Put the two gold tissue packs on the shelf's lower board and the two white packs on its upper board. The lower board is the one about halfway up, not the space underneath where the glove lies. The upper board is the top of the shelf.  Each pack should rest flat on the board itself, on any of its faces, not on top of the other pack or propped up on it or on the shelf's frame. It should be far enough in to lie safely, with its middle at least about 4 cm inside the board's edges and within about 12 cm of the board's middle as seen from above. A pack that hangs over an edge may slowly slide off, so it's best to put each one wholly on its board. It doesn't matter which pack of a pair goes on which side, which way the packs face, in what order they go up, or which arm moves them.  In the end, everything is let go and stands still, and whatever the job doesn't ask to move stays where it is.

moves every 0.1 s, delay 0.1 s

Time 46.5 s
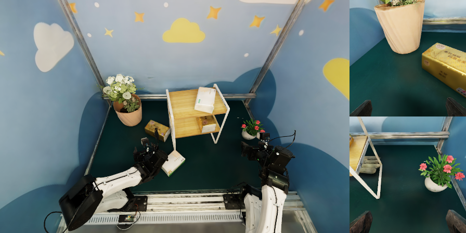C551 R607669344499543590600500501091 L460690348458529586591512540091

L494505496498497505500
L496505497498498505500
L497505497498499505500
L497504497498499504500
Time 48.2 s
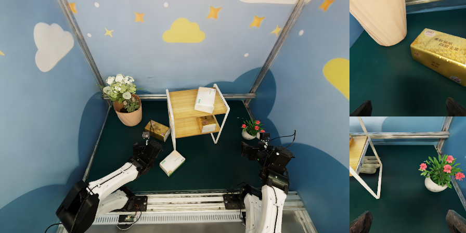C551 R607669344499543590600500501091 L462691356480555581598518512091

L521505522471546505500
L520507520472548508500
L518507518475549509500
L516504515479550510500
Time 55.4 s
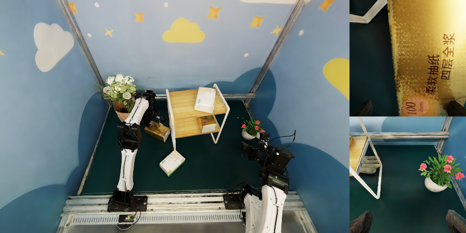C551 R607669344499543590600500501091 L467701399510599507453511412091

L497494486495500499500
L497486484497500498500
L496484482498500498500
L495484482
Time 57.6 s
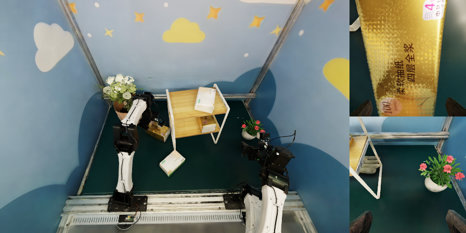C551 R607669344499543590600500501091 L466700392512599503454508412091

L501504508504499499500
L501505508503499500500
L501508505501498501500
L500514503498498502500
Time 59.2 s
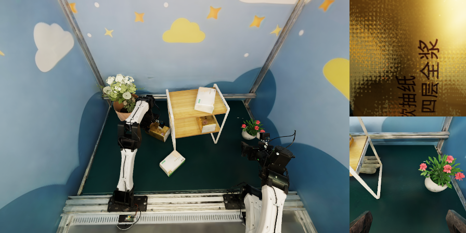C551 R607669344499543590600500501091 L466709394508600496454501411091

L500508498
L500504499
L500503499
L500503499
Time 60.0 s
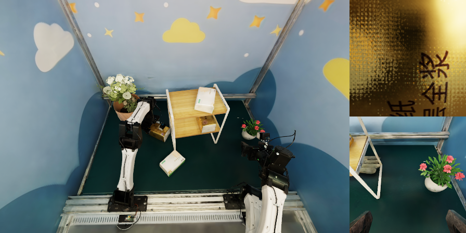C551 R607669344499543590600500501091 L466712393506600494455497411091

hold
hold
hold
hold
L500499500500500499460
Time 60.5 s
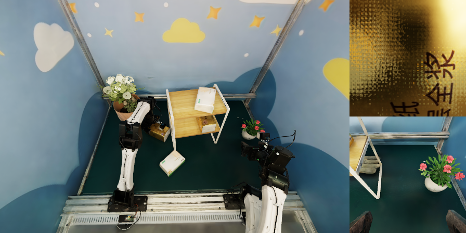C551 R607669344499543590600500501091 L466712394506600495455498411091

L500499500500500499460
L500499500500500499460
L501499500500500500460
L500499500500500500460
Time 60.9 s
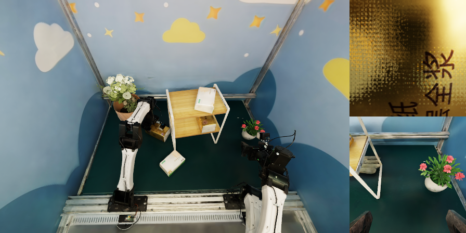C551 R607669344499543590600500501091 L466712394506600495455498411074

L500499500500500499460
L499491499500497500490
L498482498500494500490
L496477494501487500490
L494473492502482500490
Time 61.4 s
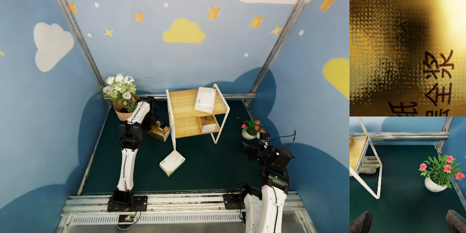C551 R607669344499543590600500501091 L465711393506600494458497409074

L494474488503475500490
L494472486505470501490
L494473489506465501490
L495474493508462501490
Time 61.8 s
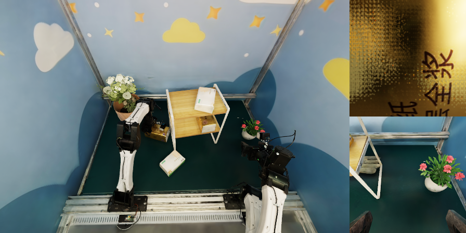C551 R607669344499543590600500501091 L464710387505599491478492403074

L493477495508460501490
L491480494507460501490
L488481495508460500490
L486481495508460500490
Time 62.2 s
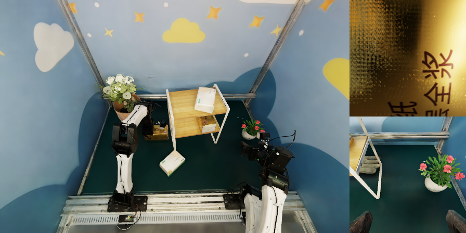C551 R607669344499543590600500501091 L463709380505600493517492402074

L484482496508461500490
L485482498509462500490
L486483498509463500490
L486484497509463500490
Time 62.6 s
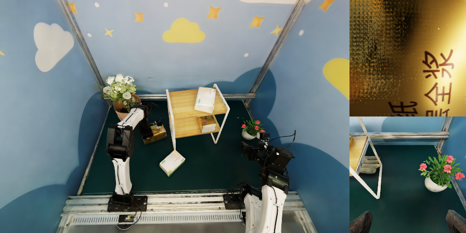C551 R607669344499543590600500501091 L459709374505600495551493414074

L487484499509465500490
L487485500509467501490
L488486503510471501490
L489488504510474501490
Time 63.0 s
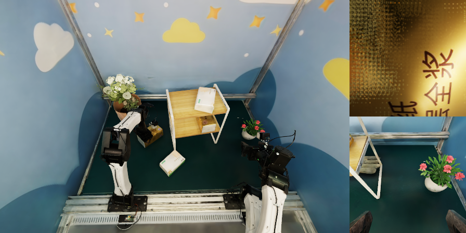C551 R607669344499543590600500501091 L456709370505600496572494431074

L490492504509479501490
L490497505509483501490
L491500504507488501490
L491502503505491501490
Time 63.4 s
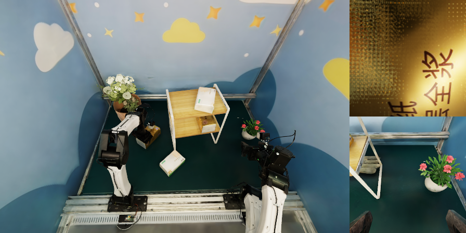C551 R607669344499543590600500501091 L455711368506600501584496445074

L491499504504493502518
L491497504503494502518
L491496503503495503515
L492495504503497503500
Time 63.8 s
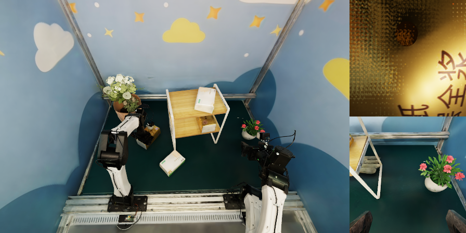C551 R607669344499543590600500501091 L455712368506600502586496449091

L494495504503498503500
L494494504503498502500
L497493510509498499500
L500492516515499495500
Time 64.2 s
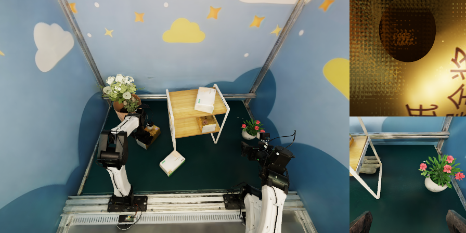C551 R607669344499543590600500501091 L454712368505600502586497450091

L501489517521500491500
L503487519525501489500
L504484518529502486500
L506483519533504484500
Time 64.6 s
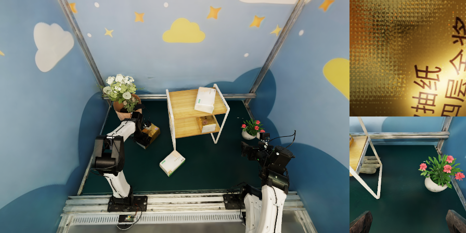C551 R607669344499543590600500501091 L453712368512597519588499452091

L506481518536505482500
L506479520538506482500
L507476522540506482500
L507472524542506482500
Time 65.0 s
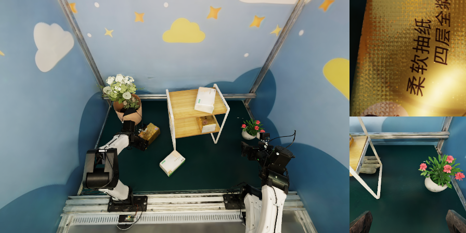C551 R607669344499543590600500501091 L451713366525586545589498454091

L507471522543506483500
L506470521543506484500
L505471519540506486500
L504471517538505487500
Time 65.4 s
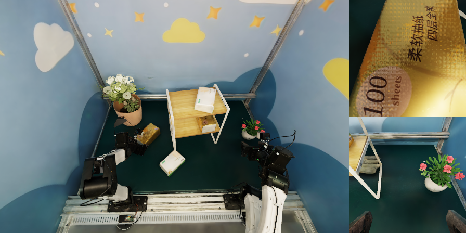C551 R607669344499543590600500501091 L451714365535567565589498454091

L505477514532505488500
L505484509527505490500
L505487508521504492500
L504490506517504494500
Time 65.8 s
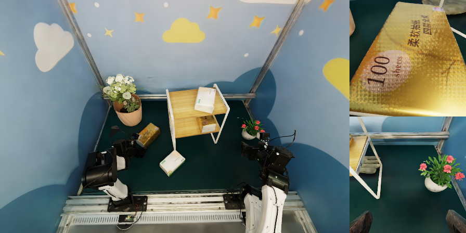C551 R607669344499543590600500501091 L451716365542547577589496454091

L504486507514503497500
L503485507512503498500
L503484507510503499500
L504488505508503500500
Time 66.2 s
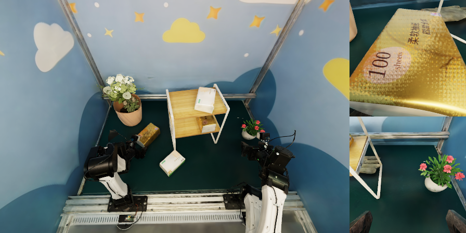C551 R607669344499543590600500501091 L451715366544541580589497454091

L503491503506503500500
L503493503505503500500
L503495502504503500500
L502496501502502500500
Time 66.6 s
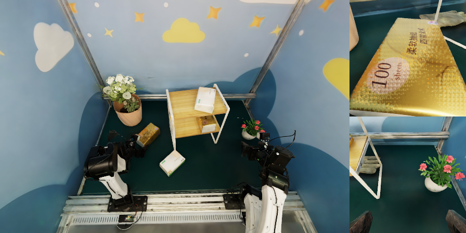C551 R607669344499543590600500501091 L452714366545538581588498452091

L501497501
L500498501
L500498501
L499498501
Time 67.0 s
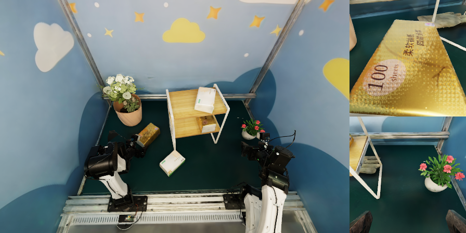C551 R607669344499543590600500501091 L452713366546537581587498451091

L499498502
L499498502
L499498501
L499498501
L499498501
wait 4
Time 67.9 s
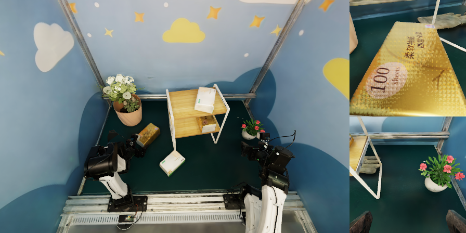C551 R607669344499543590600500501091 L452713367546537581587498451091

hold
hold
hold
L502500503500503500500
L503500505500506500500
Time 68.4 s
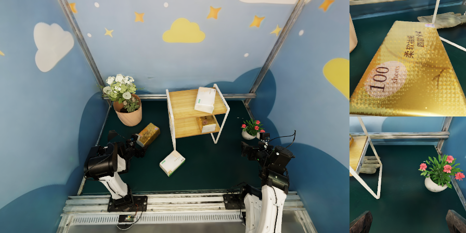C551 R607669344499543590600500501091 L452713367546537581587498451091

L503500505500506500460
L504504500499504499460
L504506497498502499460
L504506497499502499460
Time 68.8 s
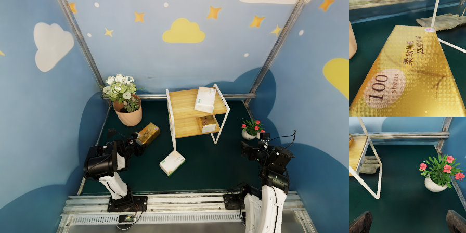C551 R607669344499543590600500501091 L452712369548536580586500448076

L504506497499502499460
L504505497499502499460
L502506493492498498490
L500506488486495498490
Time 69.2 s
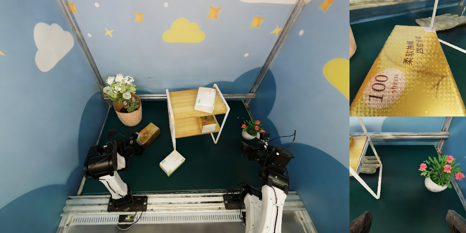C551 R607669344499543590600500501091 L452712369549536580585500448076

L501500479481488499490
L501497472478482501490
L508494456477477503490
L511494445478473506490
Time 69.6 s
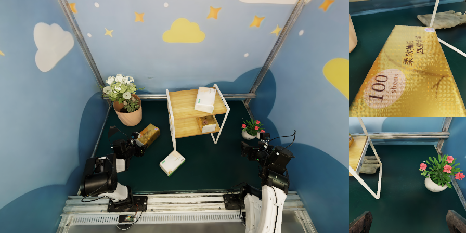C551 R607669344499543590600500501091 L454707363542545579589496454076

L509491436482470507490
L502491433484468507490
L489490433488464504490
L479487435491462501490
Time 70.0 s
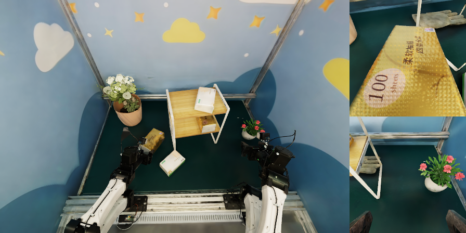C551 R607669344499543590600500501091 L468697342529553580595497468076

L487473440497469498490
L497460447504476495490
L512456456509483496490
L521454468514484497490
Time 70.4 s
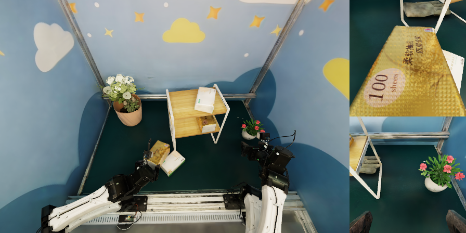C551 R607669344499543590600500501091 L479689318529560575594495468076

L533453481519482497490
L544450489523483494490
L549448502525481491490
L552447508526483490490
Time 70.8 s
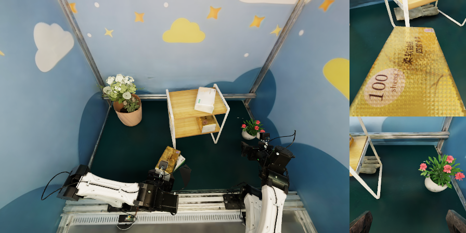C551 R607669344499543590600500501091 L497681309516554582597505477076

L552448516526484492490
L550452521526485495490
L542457527524487497490
L536461530523488499490
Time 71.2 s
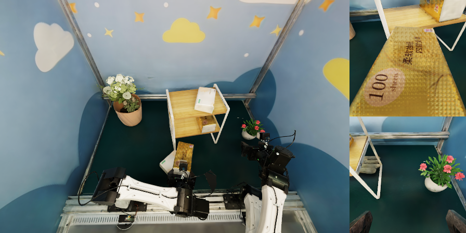C551 R607669344499543590600500501091 L519673312505542591600501494076

L520466529520492501490
L510469527518494502490
L499473519516498503490
L496475512514500504490
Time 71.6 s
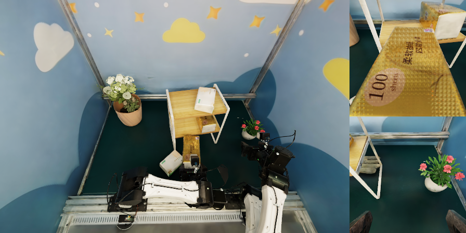C551 R607669344499543590600500501091 L526670319497536593600499504076

L496477507513501504490
L497478506512501504490
L497479506512501504490
L497479506512501504490
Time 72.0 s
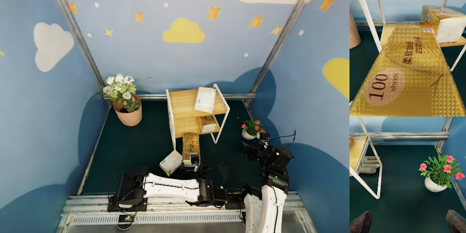C551 R607669344499543590600500501091 L526669320496535594600499504076

L497481505511501504490
L498484504510501503490
L499488503508501502490
L500492502506501501490
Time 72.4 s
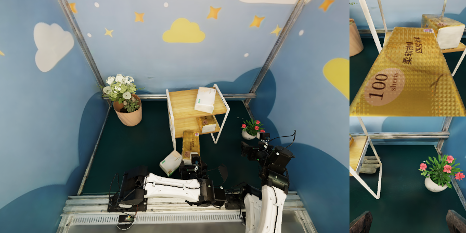C551 R607669344499543590600500501091 L525666321496528596600502504076

L501496501503501500490
hold
hold
hold
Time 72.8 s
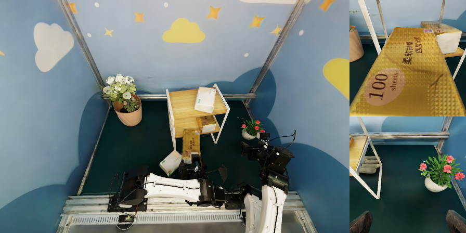C551 R607669344499543590600500501091 L525664321496524597600502503076

hold
hold
hold
hold
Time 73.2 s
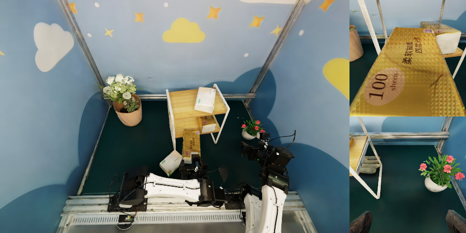C551 R607669344499543590600500501091 L525664321497524597600501503076

hold
hold
L498501500
L501501507499497501490
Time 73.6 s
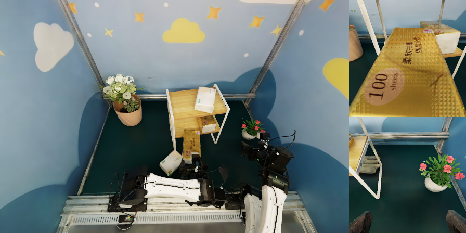C551 R607669344499543590600500501091 L525665321497524597600501503076

L503501515499493501490
L513503531499490500490
L521505545499488499490
L513503554499491499490
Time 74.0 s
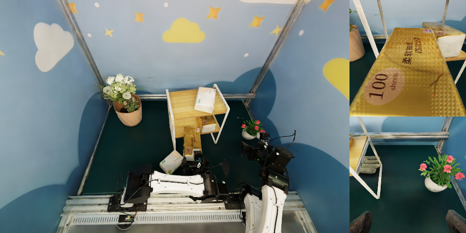C551 R607669344499543590600500501091 L528665329488525596599502512076

L505500558500495498490
L498497556
L497490554501501497490
L503485549502503494490
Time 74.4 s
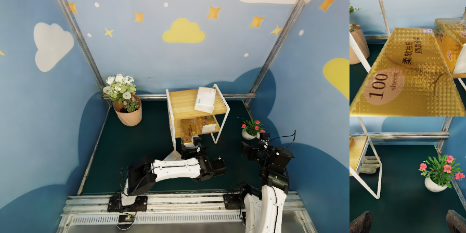C551 R607669344499543590600500501091 L525670345480525595598508519076

L507486546502503493490
L509490540501504493490
L510491536501504492490
L509493529501504492490
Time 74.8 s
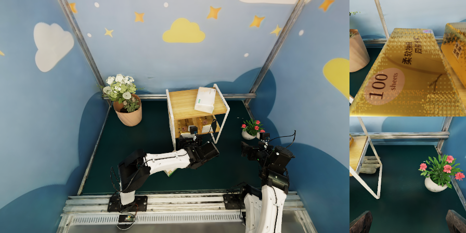C551 R607669344499543590600500501091 L522669361478525594597509521076

L508496525501504492490
L508500518501503493490
L507503514500503493490
L508503510500503494490
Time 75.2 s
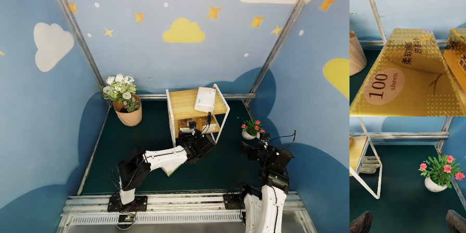C551 R607669344499543590600500501091 L521669366478524594597508521076

L509503507500503494490
L509502506500503494490
L509502505500503494490
L508502505500503494490
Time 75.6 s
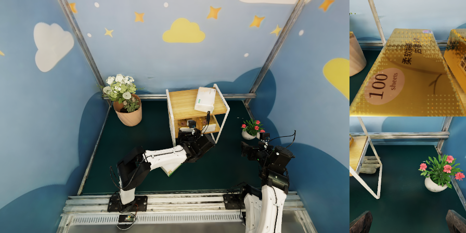C551 R607669344499543590600500501091 L521669367478524595598508520076

L508502505500503494490
L507502504500502495490
L506502503499502496490
L504501501
